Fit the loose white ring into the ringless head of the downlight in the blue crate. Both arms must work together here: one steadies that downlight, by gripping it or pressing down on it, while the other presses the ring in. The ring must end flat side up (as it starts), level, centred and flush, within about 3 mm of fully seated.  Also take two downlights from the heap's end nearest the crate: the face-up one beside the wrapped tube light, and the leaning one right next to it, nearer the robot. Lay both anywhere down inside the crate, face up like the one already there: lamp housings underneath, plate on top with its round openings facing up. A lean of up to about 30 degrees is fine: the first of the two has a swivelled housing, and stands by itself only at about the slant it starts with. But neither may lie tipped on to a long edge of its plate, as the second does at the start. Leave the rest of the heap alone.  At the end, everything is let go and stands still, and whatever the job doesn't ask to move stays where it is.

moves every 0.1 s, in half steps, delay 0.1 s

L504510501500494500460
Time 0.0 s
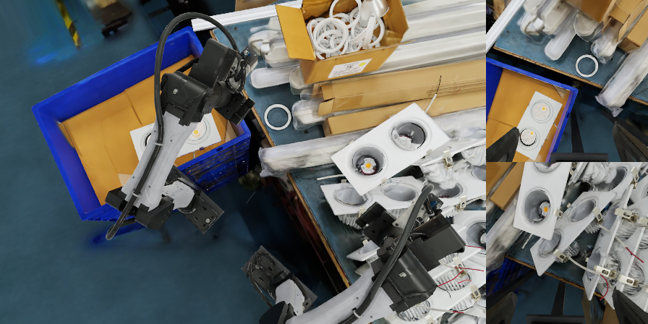C579 R583690254528589536576502435092 L497689331531588537574502433092

L509518502497490500460
L517542505497476500460
L523556507497466500479
L524570506494454500490
L522570506496446499500
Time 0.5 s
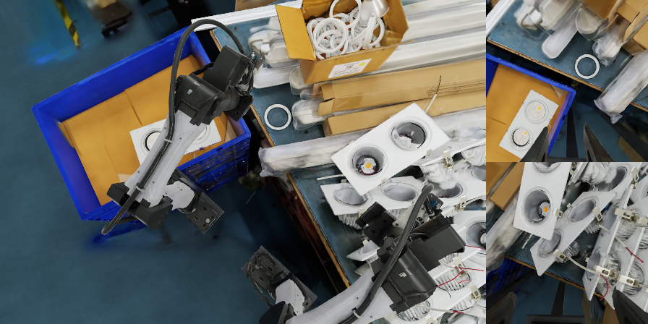C579 R583690254528589536576502435092 L501697331527589537579501439032

L522572509496440499500
L520574510494438500500
L522578514494436500500
L524580516496438502500
L523580513497438500500
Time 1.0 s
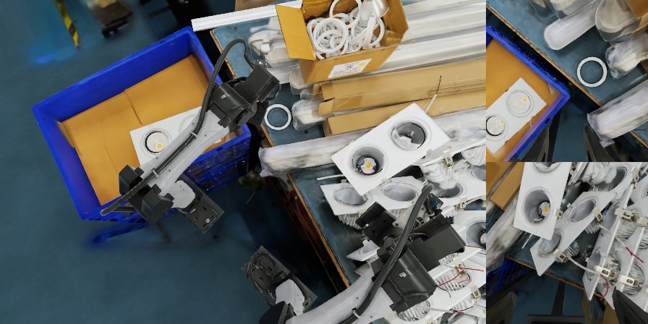C579 R583690254528589536576502435092 L507713332514591539594500467032

L523580513497438500500
L522580514499442501500
L524580516500446500500
L524580518500452500500
L522580520500458500500
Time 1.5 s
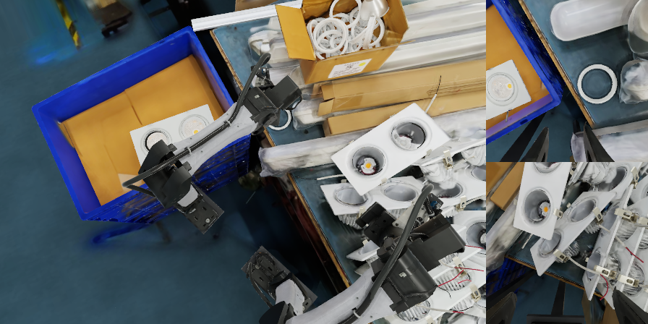C579 R583690254528589536576502435092 L513730334499593537600501499032

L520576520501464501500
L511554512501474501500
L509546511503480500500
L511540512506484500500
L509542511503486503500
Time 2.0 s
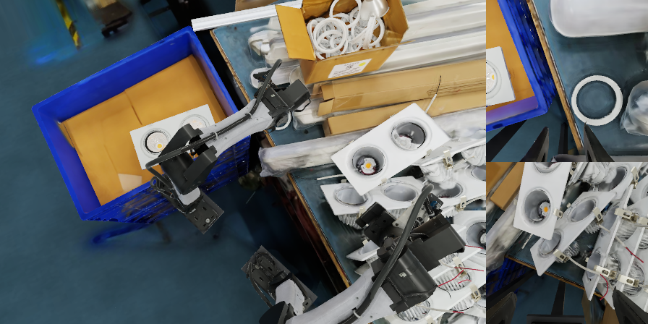C579 R583690254528589536576502435092 L518742338494593536599500517032

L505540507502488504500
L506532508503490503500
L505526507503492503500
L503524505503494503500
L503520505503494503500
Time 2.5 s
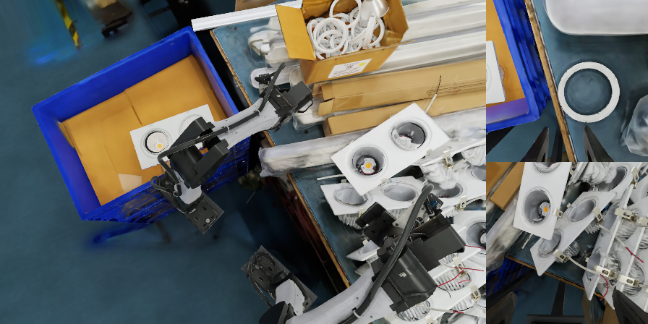C579 R583690254528589536576502435092 L519749339491593535597501523032

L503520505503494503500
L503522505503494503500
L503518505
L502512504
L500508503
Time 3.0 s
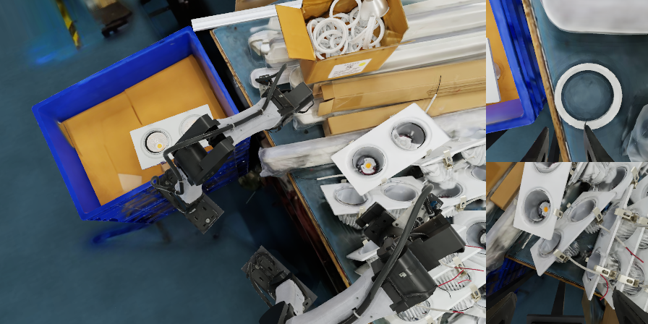C579 R583690254528589536576502435092 L520752340490593534597501525032

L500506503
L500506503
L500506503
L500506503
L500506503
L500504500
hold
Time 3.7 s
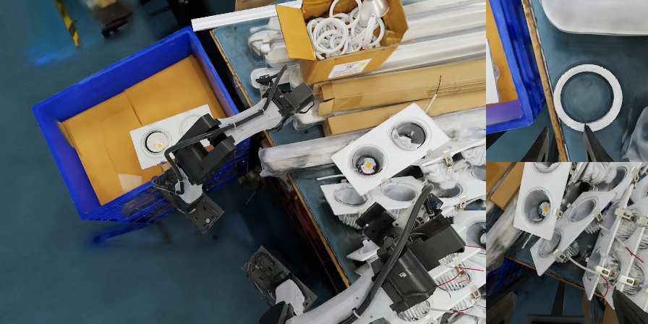C579 R583690254528589536576502435092 L520752340489593535597501526032

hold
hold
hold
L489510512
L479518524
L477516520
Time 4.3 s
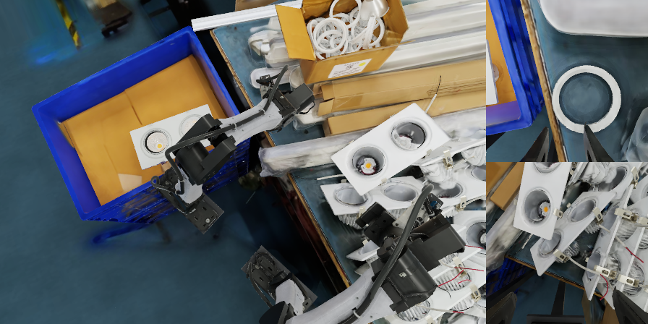C579 R583690254528589536576502435092 L520753341490593537597500526032

L476522519
L481524515
L481528515
L481526513
L485520511
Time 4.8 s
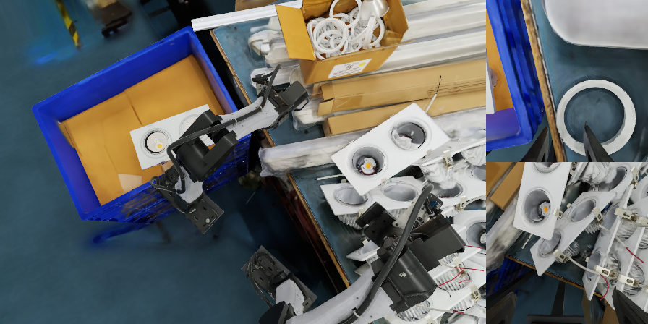C579 R583690254528589536576502435092 L517757344489592537596501527032

L489518506
L492518503
L493520502
L493520502
L493514502
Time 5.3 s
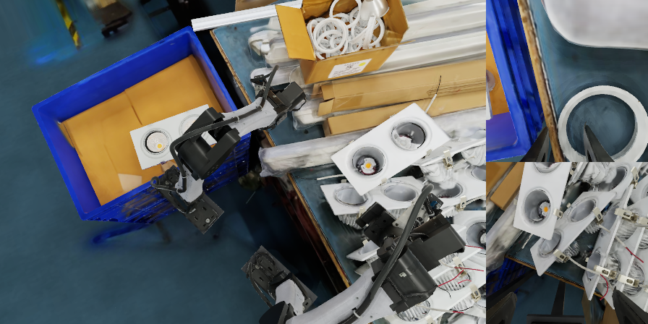C579 R583690254528589536576502435092 L517762345489592537597501526032

L493508502
L495504503
L495502503
L496502502
hold
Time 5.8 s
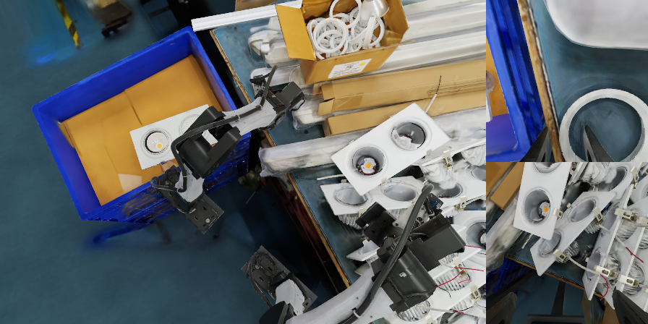C579 R583690254528589536576502435092 L516762346489592537597502526032

hold
hold
hold
hold
hold
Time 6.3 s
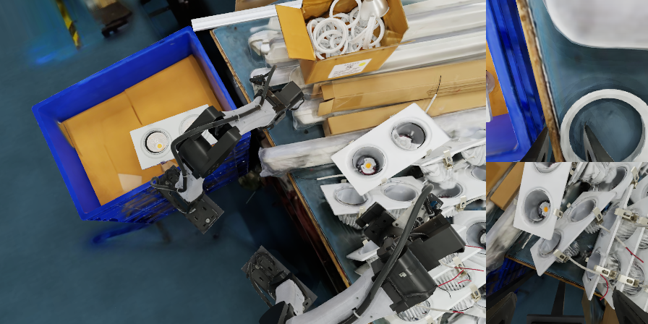C579 R583690254528589536576502435092 L516762346489593536597501525032

hold
L499500499500500500495
L499500499500500500495
L500500500500500500494
L501498501500500500494
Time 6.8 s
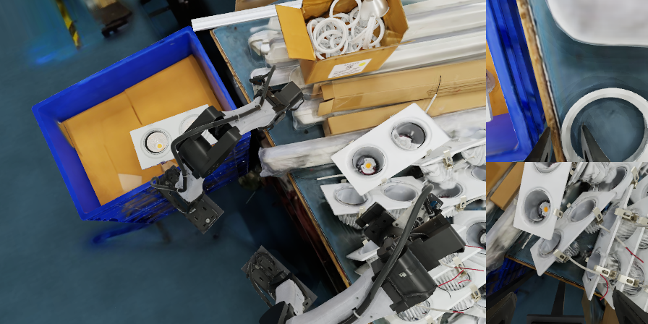C579 R583690254528589536576502435092 L516763345489593535597502525026

L501498501500500500494
L501498501500500500494
L501498501500500500494
L501498501500500500494
L501496501500500500494
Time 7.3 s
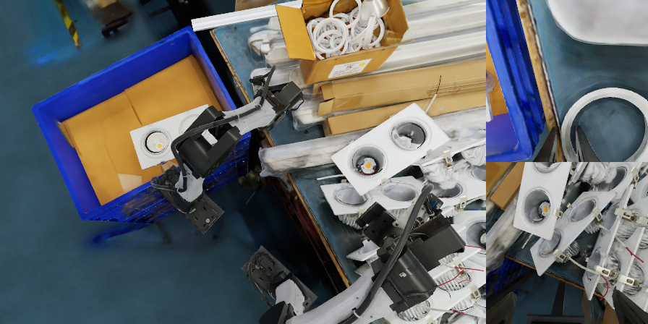C579 R583690254528589536576502435092 L516763345489593535597502525015

L501496501501500499494
L501496501501500499495
L501496501500500500495
L501496501500500500495
L501496501501500499507
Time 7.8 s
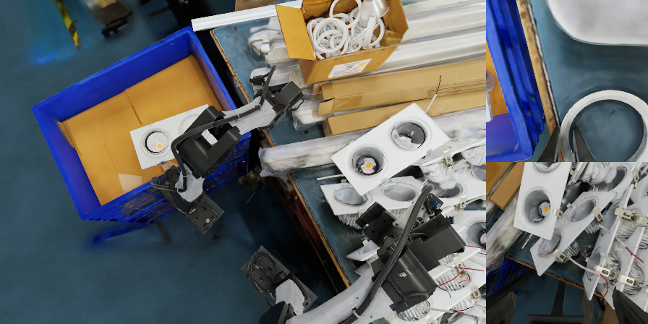C579 R583690254528589536576502435092 L515763345489593535597502525012

R492502506500496500495 L500486500
R484504512501494499495 L499476499
R462512528501486499494 L488456492
R443514543505480497494 L480434490
R435512547507478495494 L475418492504500496500
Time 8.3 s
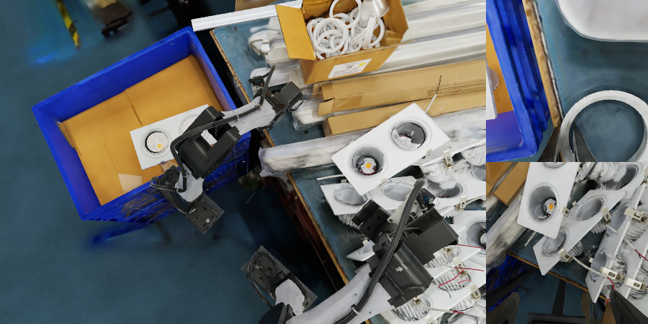C579 R578693258524589538581503441084 L513761343487593533597505525012

R432510547507480495494 L462424488507500493500
R432512547507480495494 L445440481507500493500
R433514545507480495494 L430454470504500496500
R435516544507482495494 L423464467
R435514544505482497494 L423470467
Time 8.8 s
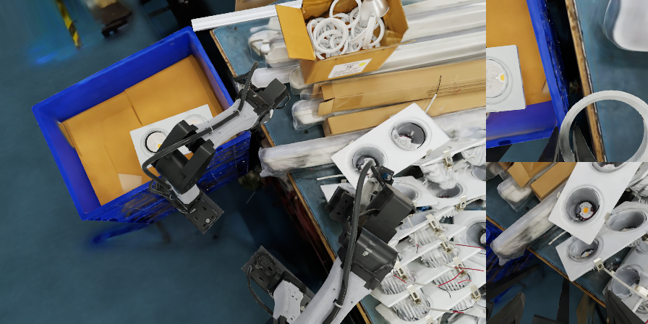C579 R563697270518587545591503458073 L501751339488593534596502527012

R436514545505482497494 L423474464
R436514545505482497494 L423476464
R436516545507480495494 L423480464504504498500
R436516545507480495494 L424482465
R436518545505480497494 L427492462501504499500
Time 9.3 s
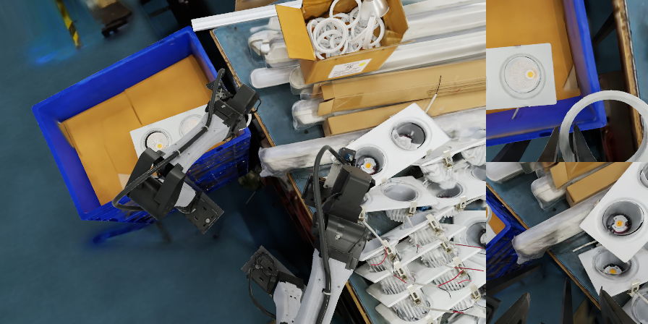C579 R549702280511585551597502476063 L484748332489593535596501529012

R438520546505480497494 L427500462
R438524549504480498494 L427508459499504499500
R438534549500482497494 L428514458497504497500
R438538549500482497494 L432520459497504497500
R442540548501482496494 L435522459497506497500
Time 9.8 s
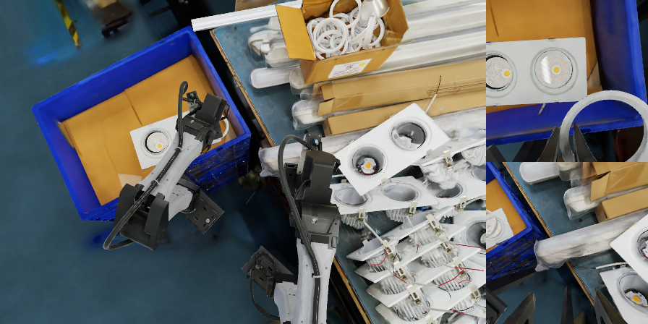C579 R534706291503583556600501494053 L466751324488594533595501532012

R445546545501484496494 L437524460497508497500
R446550543501486493494 L438522461498508496500
R447556542499486492494 L440524463498510496500
R450558541499486492494 L443524465500510497500
R450558541499486492494 L443524468500512497500
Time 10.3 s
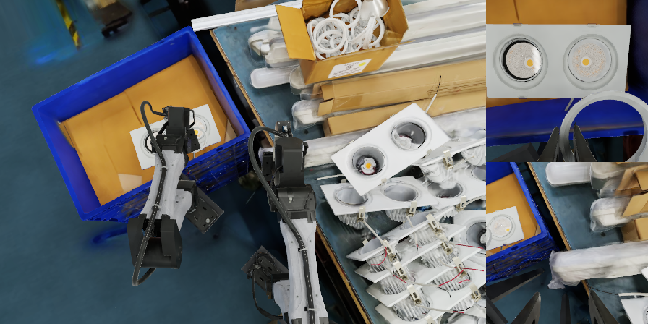C579 R523714300498582558600498506043 L451756316488595528593501537012

R450558541499486492494 L443524471501514496500
R447558542499484492494 L447522475503516497500
R450558541499484492494 L456520477503518497500
R449558540501482490494 L459518480503518497500
R449560540501482490494 L475510492504518498500
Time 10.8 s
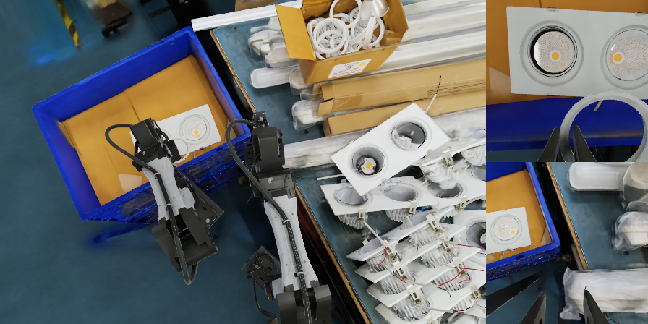C579 R511726311494581559598495517032 L436762308489596526591500541012

R446560540499480489494 L493506499504518498500
R447560539499480489494 L502502504506514500500
R446556543502480489494 L503500505506508500500
R445546550506480490494 L503500505504506498500
R442540553506480490494 L502500504
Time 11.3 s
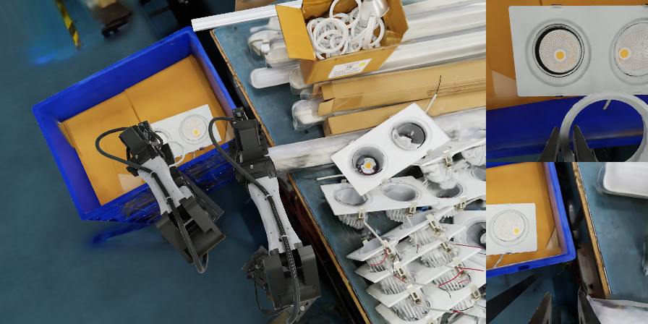C579 R500741318490582556595491530021 L435762307491596527594499535012

R443536559508484491494 L502500504
R443532562509486492494 L502500504
R446534561510488495494 L502500504
R447538560508490497495 L502500504
R449542561507494498495 L502500504
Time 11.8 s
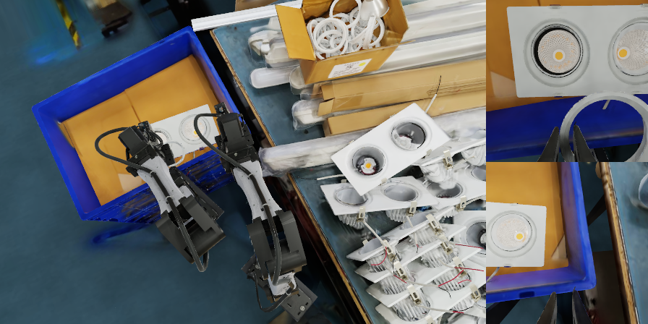C579 R491752326488582556592488537012 L435763307492596527594498534012

R449544561505496497495 L502500504
R449544561507498498495
R451542558507498498495
R455536554507500498500
R462526546507502501500
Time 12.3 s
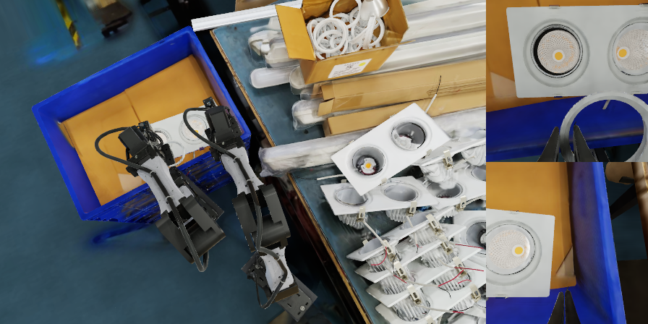C579 R482764335488582556590486541000 L435763307492596527594498534012

R467516540507502501500
R471510536507502501507
R474508536507502501500
R475508531506502502500
R478506528506502502500
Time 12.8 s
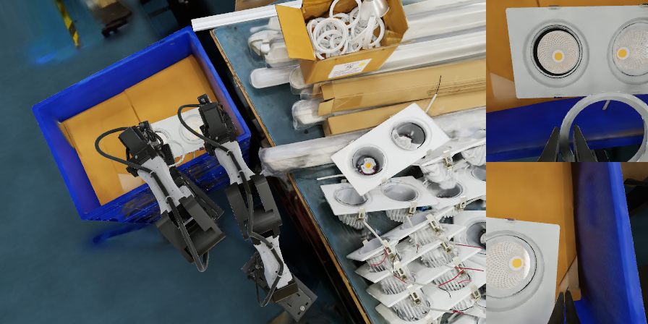C579 R478770340488582556590485541000 L435763307492596528594498534012

R477504525506502502500
R477504525506502502500
R479504524506502502500
R480502522506502502500
R481500521506502502500
